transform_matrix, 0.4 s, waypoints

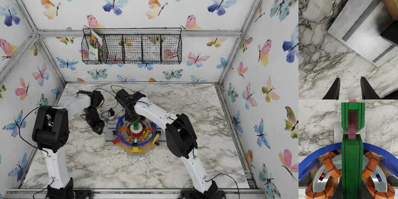R 368 11 109, 30 -1 -95, 0 -100 2, 22. L 325 226 52, -20 -4 -98, -74 -65 18, 35. Camera -122 -60 883, 63 0 -78, 0 -100 0
right matrix: 0.954 0.002 0.300 0.368 0.007 -1.000 -0.014 0.011 0.300 0.016 -0.954 0.109; gripper: 0.022
left matrix: 0.640 -0.742 -0.197 0.325 -0.762 -0.646 -0.043 0.226 -0.095 0.178 -0.979 0.052; gripper: 0.035

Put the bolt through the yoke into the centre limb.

right gripper: 0.019
left matrix: 0.899 -0.438 0.003 0.297 -0.412 -0.843 0.347 0.289 -0.149 -0.314 -0.938 0.073
